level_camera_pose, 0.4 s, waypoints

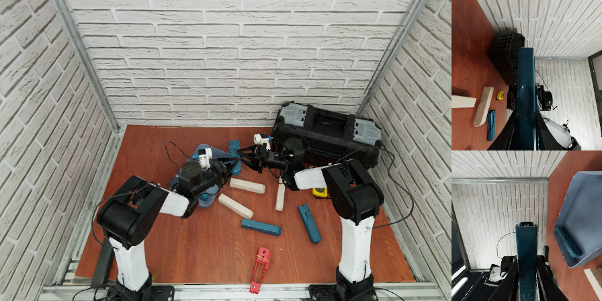R 58 687 558, -98 0 21, 0 100 0, 25. L 41 687 522, 80 1 59, 0 -100 0, 25. Camera 877, 1 77 64, 100 -1 0
R514672390402500521500600500025 L510672381580501559500400500025

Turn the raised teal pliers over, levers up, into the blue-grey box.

R514672389402500521500600500052 L510672381580501559501400501000
